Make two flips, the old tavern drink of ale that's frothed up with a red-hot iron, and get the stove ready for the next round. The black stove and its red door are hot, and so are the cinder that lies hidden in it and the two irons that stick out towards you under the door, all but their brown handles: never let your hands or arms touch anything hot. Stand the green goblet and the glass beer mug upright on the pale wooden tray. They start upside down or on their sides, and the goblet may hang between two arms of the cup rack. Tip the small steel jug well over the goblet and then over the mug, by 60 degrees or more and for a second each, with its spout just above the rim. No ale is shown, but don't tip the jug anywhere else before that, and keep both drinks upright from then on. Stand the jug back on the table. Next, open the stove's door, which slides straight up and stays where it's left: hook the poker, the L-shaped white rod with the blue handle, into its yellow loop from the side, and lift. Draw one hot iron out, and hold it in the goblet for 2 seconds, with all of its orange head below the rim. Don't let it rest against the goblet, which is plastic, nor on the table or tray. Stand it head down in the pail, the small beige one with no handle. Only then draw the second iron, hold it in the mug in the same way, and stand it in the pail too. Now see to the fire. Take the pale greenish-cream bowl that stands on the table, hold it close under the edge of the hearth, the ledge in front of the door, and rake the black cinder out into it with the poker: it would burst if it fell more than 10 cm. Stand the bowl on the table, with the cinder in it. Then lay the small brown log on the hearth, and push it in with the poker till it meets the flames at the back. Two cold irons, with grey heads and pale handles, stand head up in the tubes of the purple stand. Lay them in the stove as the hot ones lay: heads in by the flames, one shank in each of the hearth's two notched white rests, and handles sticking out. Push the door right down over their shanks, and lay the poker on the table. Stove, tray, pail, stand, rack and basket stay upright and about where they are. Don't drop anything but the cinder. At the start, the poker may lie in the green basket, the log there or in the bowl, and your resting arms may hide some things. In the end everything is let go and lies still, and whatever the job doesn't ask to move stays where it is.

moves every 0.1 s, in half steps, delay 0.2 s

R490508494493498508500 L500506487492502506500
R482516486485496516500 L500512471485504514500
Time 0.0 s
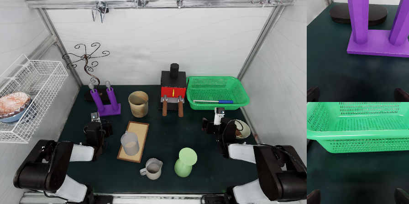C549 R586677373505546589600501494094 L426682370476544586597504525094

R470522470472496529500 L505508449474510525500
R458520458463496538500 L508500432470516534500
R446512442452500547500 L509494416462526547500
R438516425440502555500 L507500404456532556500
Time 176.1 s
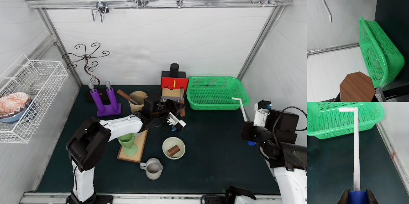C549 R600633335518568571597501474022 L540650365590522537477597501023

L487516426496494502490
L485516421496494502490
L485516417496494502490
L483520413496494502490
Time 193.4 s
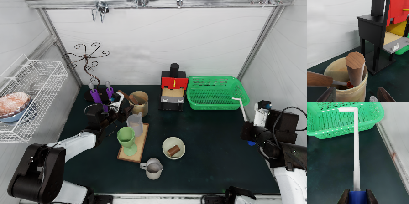C549 R600633335518568571597501474022 L473646376562515577578503437053

hold
L498506496494504507500
L496510491487508515500
L488506488476504520500
L483494488470500521500
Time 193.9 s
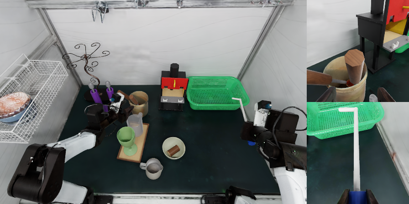C549 R600633335518568571597501474022 L472648375562519576577503436053

L485492478457494516494
L486504467441486515494
L499522452428480516500
L513532439420478518500
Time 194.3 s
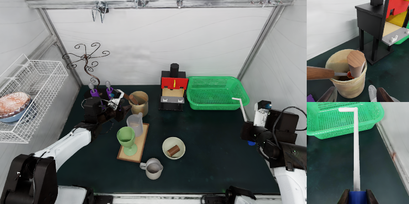C549 R600633335518568571597501474022 L470643373559534573578500437048

L541540427427484524500
L552542424434488529500
L566550424447502543500
L570558429457514554500
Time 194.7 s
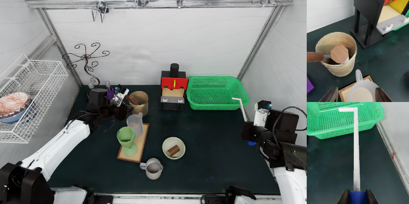C549 R600633335518568571597501474022 L478642365553559561580490441048

L575566429463520557500
L577566428468522558500
L581570424469520555500
L585570422469518552500
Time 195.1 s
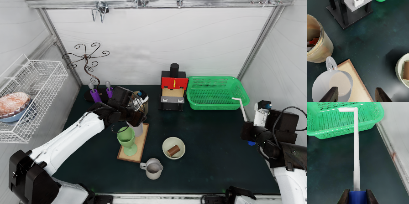C549 R600633335518568571597501474022 L495649353543580542573496432048

L586576419470514548500
L585580418469510546500
L580580422472506540500
L577578430477502535500
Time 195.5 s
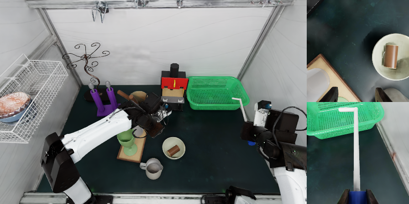C549 R600633335518568571597501474022 L513659340530593524562500421048

L564576448484500527500
L554574465489498519500
L526560481493498514500
L507544492497496512500
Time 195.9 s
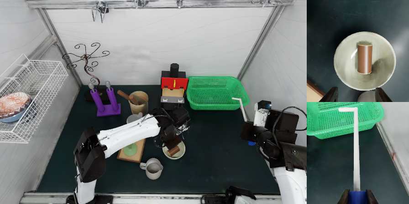C549 R600633335518568571597501474022 L528671329519597513556500417048

L501524502500496509500
L499518503501496506500
L499518503499496507500
L501518502499496507500
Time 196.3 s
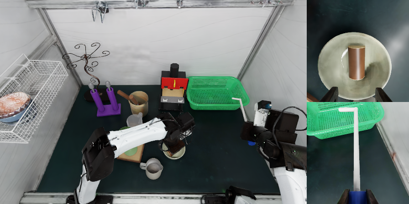C549 R600633335518568571597501474022 L529674328517598511556500417048

L498518501499496507500
L498516501499496507500
L498514501501496506500
L498508501
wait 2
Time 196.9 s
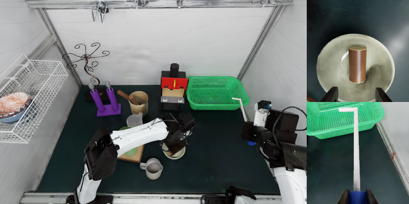C549 R600633335518568571597501474022 L529676329514598511558501418048

hold
hold
hold
L507512501498504496500
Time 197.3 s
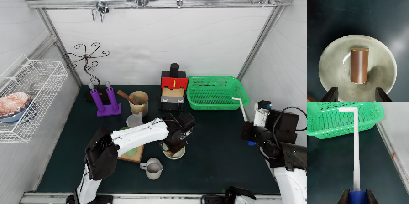C549 R600633335518568571597501474022 L529676330515598512558502419048

L517522503498506490500
L515548504498506490500
L512572501497504493500
L507574501
L509562505498502496500
L512542506
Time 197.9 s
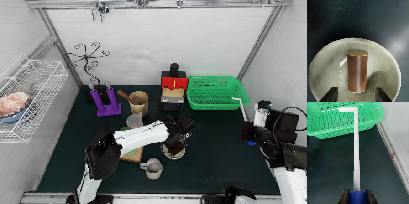C549 R600633335518568571597501474022 L529684329515598511558500418048

L512532507
L506526504
L500526500497502499500
L496520497
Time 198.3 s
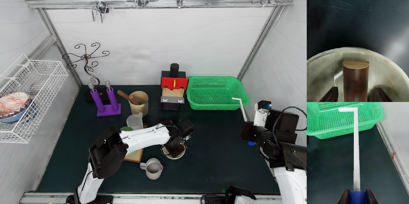C549 R600633335518568571597501474022 L531689330517598512558500418048

L496516497
L496512497
L497512499
L497512499
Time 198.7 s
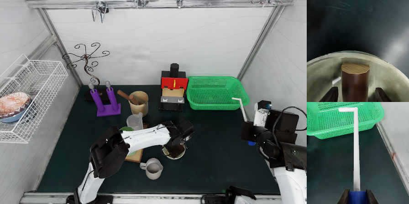C549 R600633335518568571597501474022 L531690330516598512558500418048

L496510497
L495508498
L497504499
hold
hold
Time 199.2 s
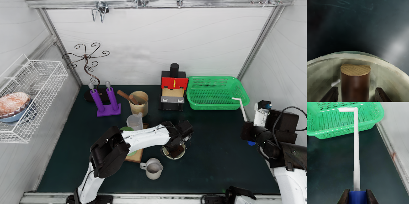C549 R600633335518568571597501474022 L531692330517598511558499418048

hold
L499500498500500500460
L499500498500500500460
L500500500500500500468
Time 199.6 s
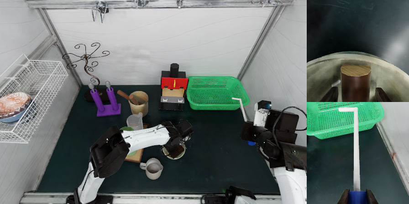C549 R600633335518568571597501474022 L530692330517598510557499418033

L500498500500500500468
L500498500501500502468
L494484496
L490470494498500505490
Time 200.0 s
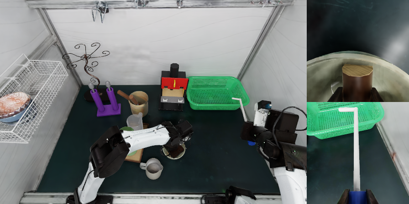C549 R600633335518568571597501474022 L530692330517598510557499418034

L491446495
L493422494
L497406499
L497398499
L501396493501496497490
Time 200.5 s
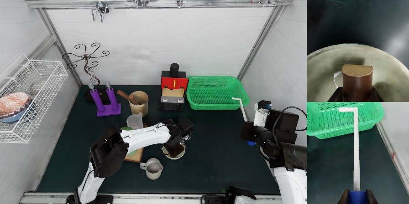C549 R600633335518568571597501474022 L530686330514599509557499418034

L503396488497492495490
L521404474494478492490
L537416462490464489490
L565444449490450489490
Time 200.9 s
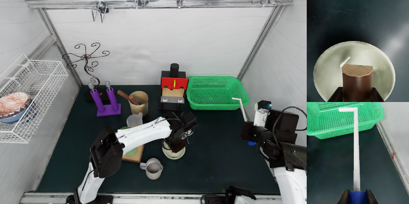C549 R600633335518568571597501474022 L531674330515599508560498420034

L585478437489440490490
L593522440490440494490
L594544451496442495490
L574564469505450502490
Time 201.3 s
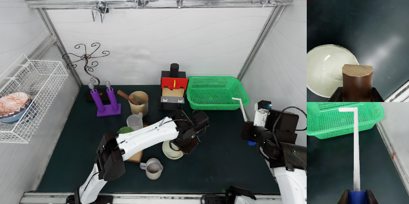C549 R600633335518568571597501474022 L545668322520598508575490434034

L555576485514458507490
L531578496517470507490
L523574507518480505490
L514548511514488502490
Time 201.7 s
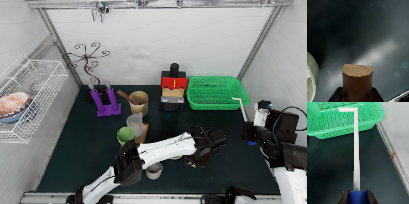C549 R600633335518568571597501474022 L554683315513599511585495448034

L505532511510492502490
L502514510507494501490
L502504508506494499490
L502502508506496499490
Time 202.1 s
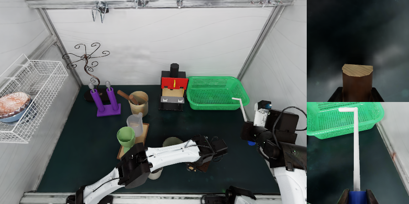C549 R600633335518568571597501474022 L555690315510598514587498451034

L502500508506496499490
L502498508506496499490
L502496508506496499490
L501496506504496500490
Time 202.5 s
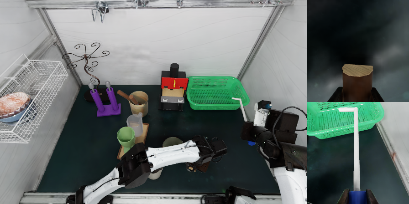C549 R600633335518568571597501474022 L555691315511598514587498451034

L500496504
L501496502
L503496501
L503496501
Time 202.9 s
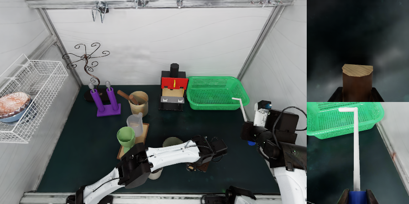C549 R600633335518568571597501474022 L555690316510598516588499453034

L504496500
L504498500
L504498500
hold
hold
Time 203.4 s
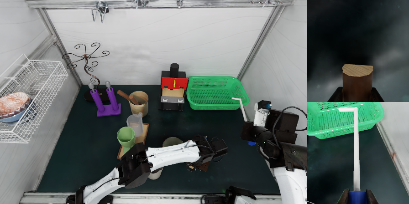C549 R600633335518568571597501474022 L556690316511598517588498453034

L497504499
L497502499
hold
hold
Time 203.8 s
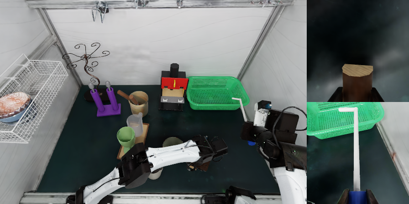C549 R600633335518568571597501474022 L556690316511598517588498453034

L496508495495502503490
L491516491489504505490
L498528492489504505490
L507536492490502502490
L505528496494502501490
L499518498496502502490
L497510499
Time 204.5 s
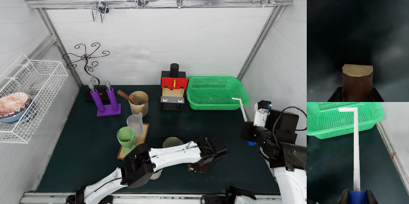C549 R600633335518568571597501474022 L556695315508599514588499453034

L497510499
L499510498
L499510498
L499510498497502499515
L499510498497502499515
L497510499498502501513
hold
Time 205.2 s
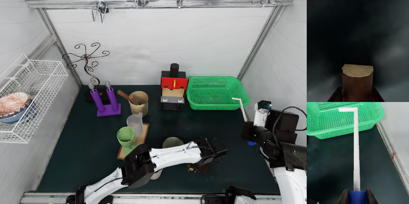C549 R600633335518568571597501474022 L556695315509599513588499452047

hold
hold
hold
hold
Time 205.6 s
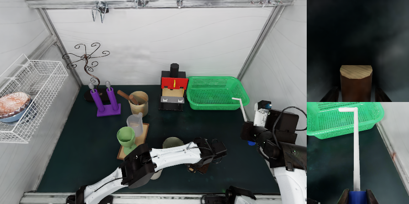C549 R600633335518568571597501474022 L556696315509599513588499452047

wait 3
L493486494499498503500
L485470492498498505500
L481442487498498505500
L483414484
L491396482497500499500
L495386480496500495500
L493388486494502483489
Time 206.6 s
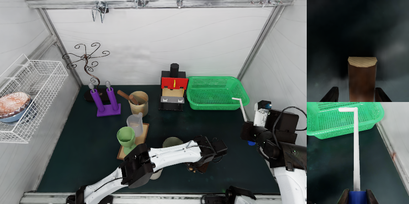C549 R600633335518568571597501474022 L554690314505599512588501452047

L481406489492506479489
L460420510499510474494
L465404543510512460500
L462406574523514451500
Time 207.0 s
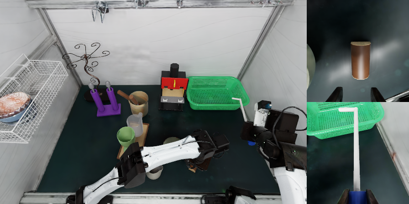C549 R600633335518568571597501474022 L550679312509599507587496450037

L464414592533518449500
L463432599541520447500
L463444604547522445500
L462452602550520447500
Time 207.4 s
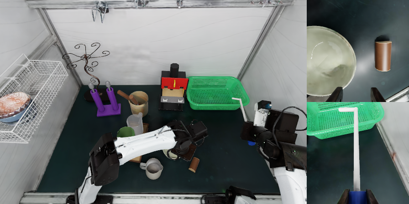C549 R600633335518568571597501474022 L536672324525596515583487446037

L468450600553516448500
L487458584547512453500
L495470569541508461500
L512476543530506470500
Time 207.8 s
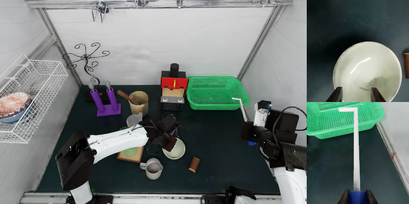C549 R600633335518568571597501474022 L522674337540587529579484440037

L517480525521504479500
L526464517517504481500
L524458513514504482500
L520458510513502485500
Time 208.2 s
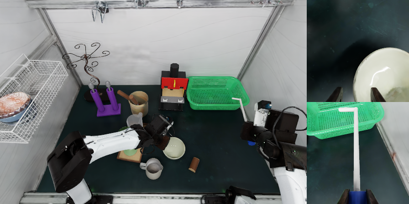C549 R600633335518568571597501474022 L520678341545582535577484438037

L517462507509502487500
L514464507510502489500
L514464507508502489500
L513466505508502489500
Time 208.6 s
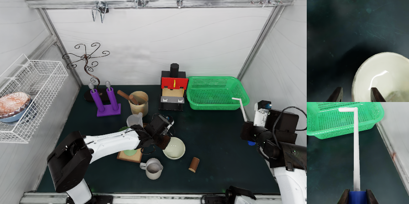C549 R600633335518568571597501474022 L521676342547581536576484438037

L511474504506502493500
L507484501504502494500
L504494500
hold
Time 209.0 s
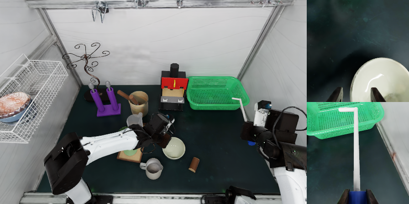C549 R600633335518568571597501474022 L522673343550578538575483437037

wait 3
L500510504
L500518509503500496500
L499540507
L496562506500498500500
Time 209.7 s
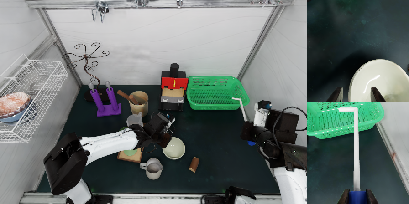C549 R600633335518568571597501474022 L523672343552576539575482436037

L498560505
L500554509
L499546507497498504500
L496538506
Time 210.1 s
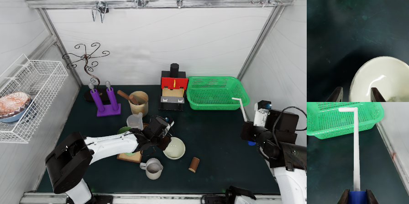C549 R600633335518568571597501474022 L522679342552576539574482436037

L496532506
L495530504496498506500
L495528504496498506500
L495528504496498506500
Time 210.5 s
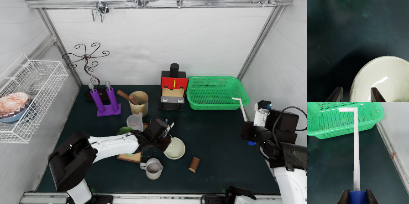C549 R600633335518568571597501474022 L523680342553576539574482435037

L495526504496498506500
L495524504496498506500
L495520504
L497508504
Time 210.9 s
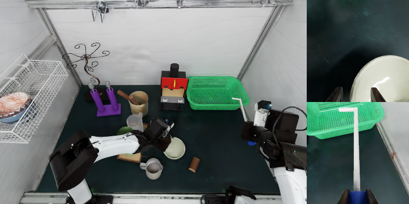C549 R600633335518568571597501474022 L523683342551577538574482436037

L497500504
hold
hold
hold
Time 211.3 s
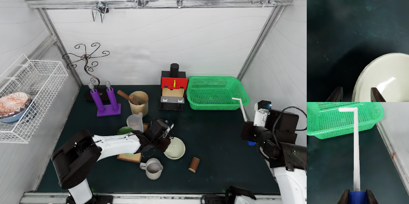C549 R600633335518568571597501474022 L522684342550578538575482436037

hold
L501498502500500500464
L501498502500500500464
L501498502500500500486
L502498499500500500495
L500498500500500500495
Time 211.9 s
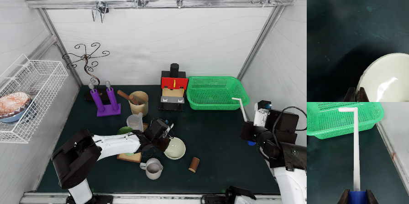C549 R600633335518568571597501474022 L522684343550578538575482436006

L502498499499500498495
L498490496498500501495
L495480494
L495458498498496501495
L495436503500494500495
L494422520504484494495
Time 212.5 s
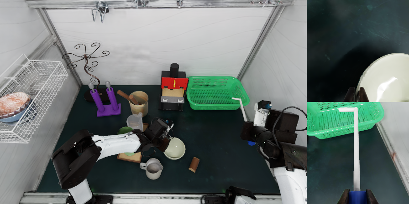C549 R600633335518568571597501474022 L522684342549579537575483437006

L496410537511476486495
L492414563516458477495
L488422581518444472495
L483434599518434469495
